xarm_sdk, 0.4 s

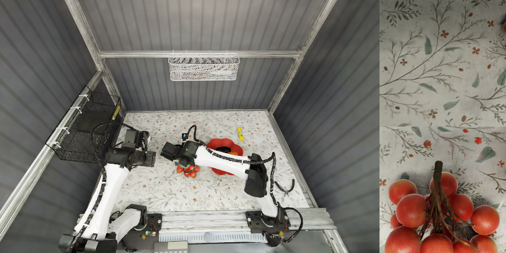R 267 83 158, 56 -2 -83, 0 -100 2, 36. L 234 270 212, 45 -7 -89, -15 -99 -1, 67. Camera -126 70 876, 64 -1 -77, -2 -100 0
right.set_servo_cartesian([267.4, 82.9, 158.1, 178.4, -33.9, 0.9])
right.set_gripper_position(321)
left.set_servo_cartesian([233.7, 270.1, 211.8, -179.6, -27.2, -9.0])
left.set_gripper_position(588)

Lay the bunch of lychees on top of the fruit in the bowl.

right.set_servo_cartesian([330.9, 90.3, 100.4, 179.2, -33.7, 1.3])
right.set_gripper_position(314)
left.set_gripper_position(596)
